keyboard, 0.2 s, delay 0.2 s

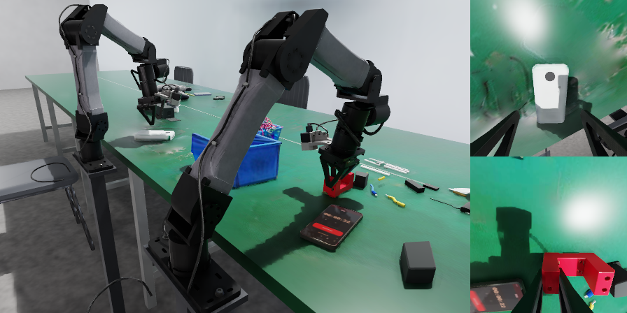R 238 324 706, -14 98 13, 75 2 66, 21. L -301 281 1172, 12 99 -1, -6 0 -100, 92. Camera 361, 0 35 94, 100 0 0

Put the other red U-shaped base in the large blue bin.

R> a10 r23 w5 x21
